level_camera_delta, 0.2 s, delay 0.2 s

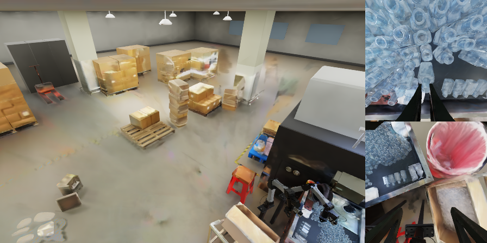R 1125 1768 973, 19 88 -43, -91 -1 -42, 92. L 1553 1976 1022, 5 100 -8, -69 -2 -73, 15. Camera 2077, 0 54 84, 100 0 0

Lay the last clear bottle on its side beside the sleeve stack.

R500500500500500500501 L450499530476505472496
